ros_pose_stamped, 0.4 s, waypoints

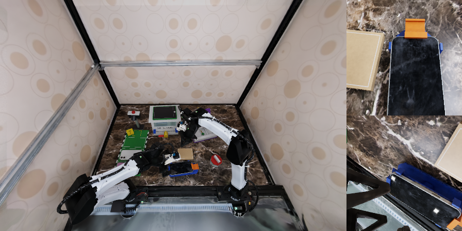R 240 1 167, -35 43 -84, 27 -81 -52, 0. L 143 56 110, 11 -71 -69, -99 -15 -1, 94. Camera -130 60 887, 64 -1 -76, -1 -100 0
right_pose: {position: {x: 0.2396, y: 0.0007, z: 0.1669}, orientation: {x: -0.941, y: -0.178, z: 0.137, w: 0.252}}
right_gripper: {position: 0.0000}
left_pose: {position: {x: 0.1432, y: 0.0558, z: 0.1097}, orientation: {x: 0.696, y: -0.602, z: 0.300, w: 0.252}}
left_gripper: {position: 0.0942}

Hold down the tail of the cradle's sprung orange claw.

right_pose: {position: {x: 0.1981, y: -0.0624, z: 0.1374}, orientation: {x: -0.981, y: -0.030, z: 0.158, w: 0.109}}
left_pose: {position: {x: 0.1333, y: 0.0585, z: 0.0970}, orientation: {x: 0.697, y: -0.607, z: 0.282, w: 0.258}}
left_gripper: {position: 0.0946}
